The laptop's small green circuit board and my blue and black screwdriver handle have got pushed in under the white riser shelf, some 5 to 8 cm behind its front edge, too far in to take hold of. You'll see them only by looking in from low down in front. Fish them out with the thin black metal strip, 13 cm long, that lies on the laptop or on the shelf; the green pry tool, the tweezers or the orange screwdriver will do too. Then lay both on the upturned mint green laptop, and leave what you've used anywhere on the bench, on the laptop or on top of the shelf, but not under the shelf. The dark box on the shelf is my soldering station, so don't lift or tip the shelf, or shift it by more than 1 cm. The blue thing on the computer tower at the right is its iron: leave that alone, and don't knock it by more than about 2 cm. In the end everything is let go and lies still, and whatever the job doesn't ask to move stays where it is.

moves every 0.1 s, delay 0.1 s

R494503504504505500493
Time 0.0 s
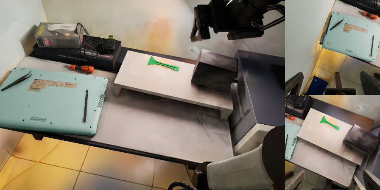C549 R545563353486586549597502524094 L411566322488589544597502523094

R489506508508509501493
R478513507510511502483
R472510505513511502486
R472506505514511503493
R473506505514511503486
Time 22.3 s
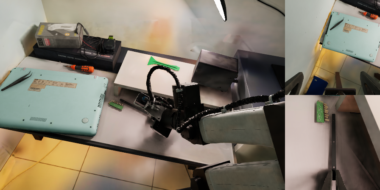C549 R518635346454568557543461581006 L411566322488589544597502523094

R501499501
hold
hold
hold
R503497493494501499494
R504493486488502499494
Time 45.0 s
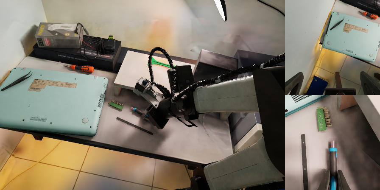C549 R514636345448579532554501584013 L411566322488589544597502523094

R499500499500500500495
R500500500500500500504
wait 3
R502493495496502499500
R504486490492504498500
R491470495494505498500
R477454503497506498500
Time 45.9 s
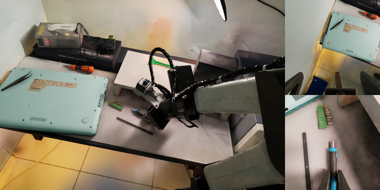C549 R514635344449581531556503583013 L411566322488589544597502523094

R465454510501504500500
R464463511502505501500
R467474509501505501500
R475482508500505500500
R471486509500504500500
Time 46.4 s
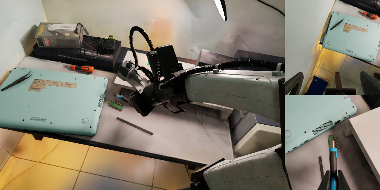C549 R500622346448579534556502583013 L411566322488589544597502523094

R466489509501503500500
R457490509
R466488511503502501500
R465486513504503502500
R461485514504503502500
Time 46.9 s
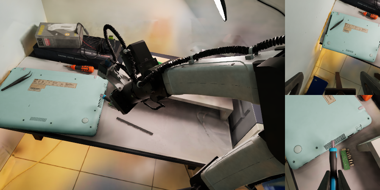C549 R488622346450581531556503583013 L411566322488589544597502523094

R453486512503502502500
R450487511503501502500
R451488511503502502500
R453488511503502502500
R452487511504502502500
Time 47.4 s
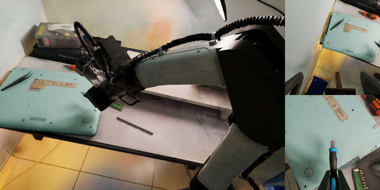C549 R472622347450581530555503584013 L411566322488589544597502523094

R452486512504501503500
R451486511504501503500
R466488510504501503500
R473497508504500503500
R476505507504500503500
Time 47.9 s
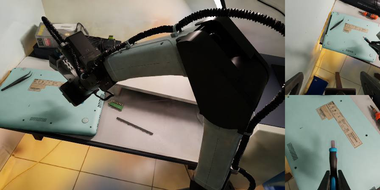C549 R456621349448580530554503584013 L411566322488589544597502523094

R478511507504499503500
R481511506504499503500
R487507505504500502500
R493508503503500501500
R495508502
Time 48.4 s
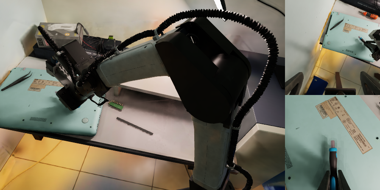C549 R452627349447579530553503585013 L411566322488589544597502523094

R497507501
R497505500
R497503500
R497503500501500500520
R498503500501500500520
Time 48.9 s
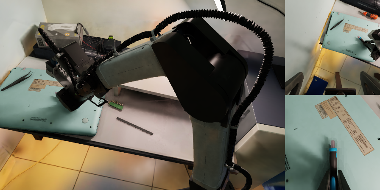C549 R452628349447579531553503585017 L411566322488589544597502523094

R498503500501500499513
R499503500
R500502500
hold
R502491498499499499500
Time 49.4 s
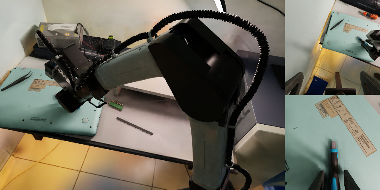C549 R451630349448579531553502585032 L411566322488589544597502523094

R504484496498498498500
R511471498501497501506
R516457501503496505506
R528455505506495509512
R540464505507495509509
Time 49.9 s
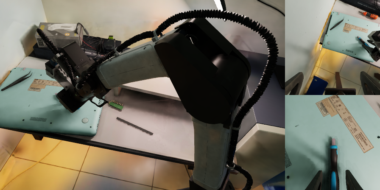C549 R454626349448579532552500585040 L411566322488589544597502523094

R538479504505495508505
R534488503504495508506
R531488502505494509506
R530486503506494509500
R528486504507494509500
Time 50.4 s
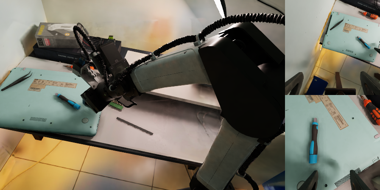C549 R472626350446577534553500585052 L411566322488589544597502523094

R523487504507494510500
R520490502506495509500
R515489502505495508500
R509486502504495507500
R507486502504496506500
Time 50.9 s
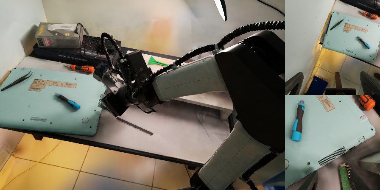C549 R483629351443574536553500585052 L411566322488589544597502523094

R506487500503497506500
R506488499502498505500
R505488499502498505500
R505488500502498505500
R505488500502498505500
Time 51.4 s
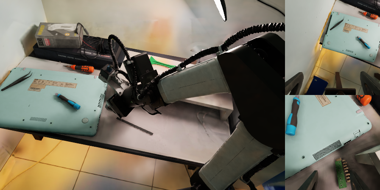C549 R487630351443574536554500584052 L411566322488589544597502523094

R505489500502498505500
R502487500502497505500
R500485500503497505500
R498484500503497505500
R498484500503497505500
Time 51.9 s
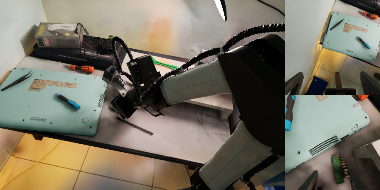C549 R489632351444575536555501583052 L411566322488589544597502523094

R498485500503497505500
R498485500503497505500
R498487500502497504500
R498492500501498503500
R499498499
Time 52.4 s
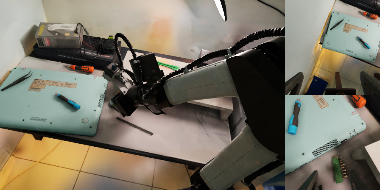C549 R489628352441572537554501584052 L411566322488589544597502523094

hold
hold
hold
hold
R499505506502500501500
R497509511504499502500
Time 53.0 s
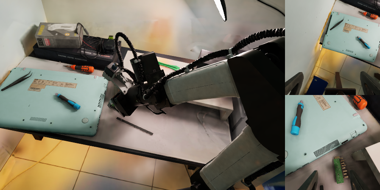C549 R489628351439571536553501585052 L411566322488589544597502523094

R498515510503500501500
R499521506
R500520501
R500517500
R501516500498500499500
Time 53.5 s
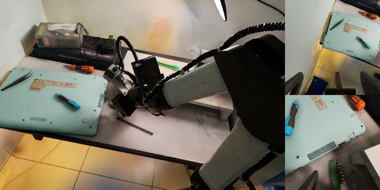C549 R488631354438568539553499585052 L411566322488589544597502523094

R501517499497500498500
R502518497496500497500
R502519496496500497500
R502517496496500498500
R502516496496500498500
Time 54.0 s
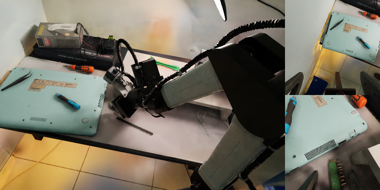C549 R488633354438569539553499585052 L411566322488589544597502523094

R502513497497500498500
R501511498497500498500
R501512498497500498500
R502512498497500498494
R501509498498500498494
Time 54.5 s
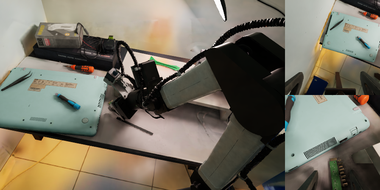C549 R489635353439570538552500585051 L411566322488589544597502523094

R501504499499500499488
R500502500500500500488
R500502500500500500488
R500501499500500500488
R500500499500500500488
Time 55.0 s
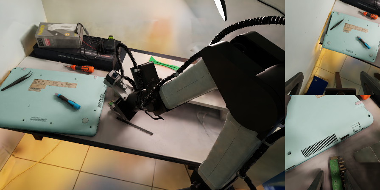C549 R489636353439571537552501585031 L411566322488589544597502523094

R500500499500500500488
R500499500500500500488
R500500500500500500489
R500500500500500500491
R500500500500500500492
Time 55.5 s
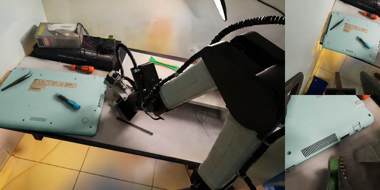C549 R489637353439571537552501585014 L411566322488589544597502523094

R500500500500500500495
R500500500500500500495
R500500500500500500504
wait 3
R504496492496501497500
R507492484492501495500
R504472484493499496500
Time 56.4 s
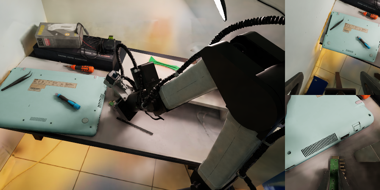C549 R489637352440571536552501585014 L411566322488589544597502523094

R500452487495497497500
R483450500499493500500
R470459508501489501500
R463475508500485500500
R472490502498487499500
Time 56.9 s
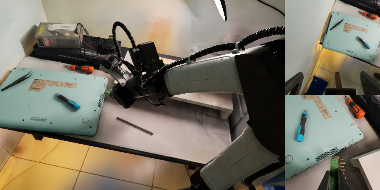C549 R485622354438571534548501588014 L411566322488589544597502523094

R470496503497486498500
R465497505498485499500
R459495509498484499500
R457493511499484500500
R458492512500485500500
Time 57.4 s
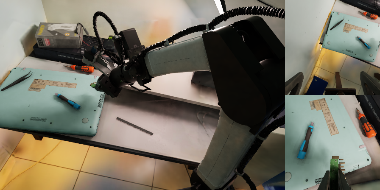C549 R473621360434571523534501594014 L411566322488589544597502523094

R460493512500486501500
R467502509500489501500
R474510508501492501500
R483517502500495500500
R487516501
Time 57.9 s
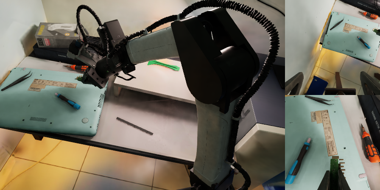C549 R462623366431571516523500597014 L411566322488589544597502523094

R489511499500498502500
R491510497500498501500
R493509495
R494509493
R495507493
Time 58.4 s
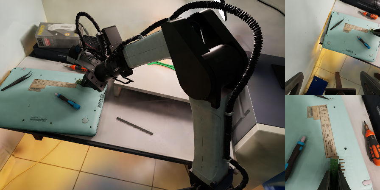C549 R461627367431570517522499597014 L411566322488589544597502523094

R494505493
R494505493498498500530
R495505494498498500530
R498503496498499500519
hold
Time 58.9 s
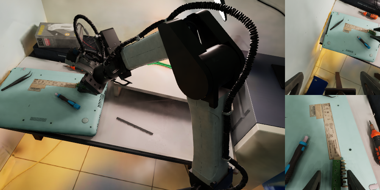C549 R459629366431571515521500598042 L411566322488589544597502523094

hold
hold
R503492496497500498500
R506485492495500496500
R510467489495500496505
R510447489497500497505
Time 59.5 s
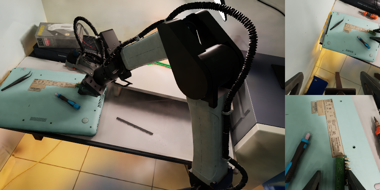C549 R460630364433573511520503598044 L411566322488589544597502523094

R511427491502500501514
R511415494506501505512
R509434496506501505506
R507458497504501503500
R506479499
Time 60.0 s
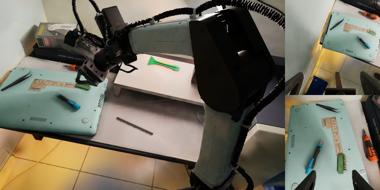C549 R462611361431571513520501598059 L411566322488589544597502523094

R506487500
R506486501
R505485501
R504485502
R502484502
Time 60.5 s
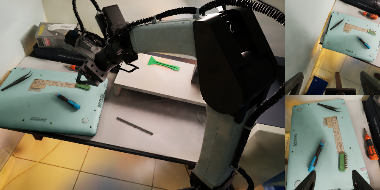C549 R463611360432572512520503598059 L411566322488589544597502523094

R501486503
R501492503
R501498503
R501502502
R501502502
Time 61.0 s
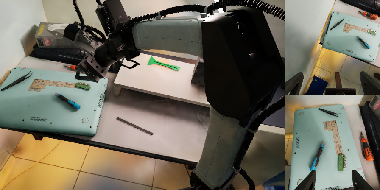C549 R463606360430570513520501598059 L411566322488589544597502523094

R501502502
R501502502
R500502501
R500502501
R500502501
